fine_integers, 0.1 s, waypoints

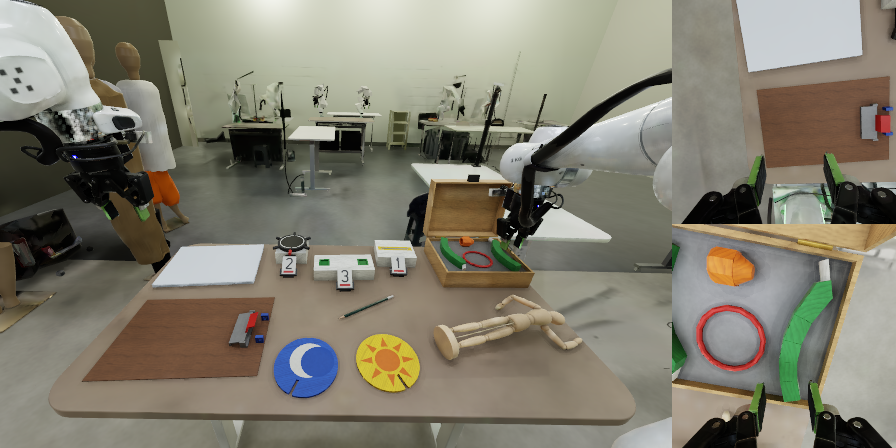R 628 -534 118, 0 0 -100, 22 -98 0, 42. L 417 441 302, 17 0 -99, 2 -100 1, 56. Camera -87 5 555, 89 0 -46, 1 -100 1
62849,-53363,11799,-31192,-3499,2,4166,41669,44055,30212,31256,262,2702,5623

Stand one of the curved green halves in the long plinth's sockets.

63122,-53385,7118,-31221,-3426,-160,4238,41649,44104,30272,31264,297,2685,5728
